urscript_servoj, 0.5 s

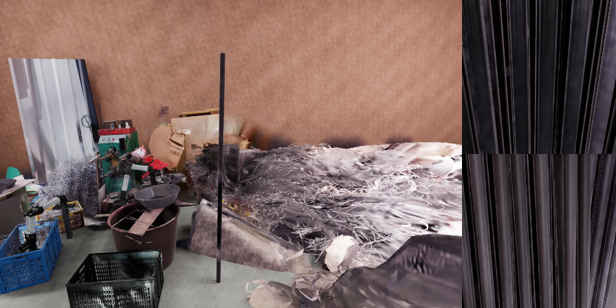R joints -84 105 91 -69 0 -15, 36 -679 524, 1 -13 -99, -94 -35 4, 38. L joints 157 184 107 -14 0 -12, -363 465 25, 1 0 -100, 20 98 0, 77. Camera -2707 -1062 1608, 95 -19 -24, -19 -98 0
servoj([-1.4695, 1.8284, 1.5836, -1.1998, 0.0084, -0.2628]) # right
rq_move(151) # right
servoj([2.7336, 3.2122, 1.8679, -0.2405, 0.0061, -0.2063]) # left
rq_move(46) # left

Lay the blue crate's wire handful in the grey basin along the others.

servoj([-1.4695, 1.7987, 1.5582, -1.1606, -0.0054, -0.2537]) # right
rq_move(112) # right
servoj([2.7332, 3.2127, 1.8708, -0.2411, 0.0061, -0.2091]) # left
rq_move(94) # left
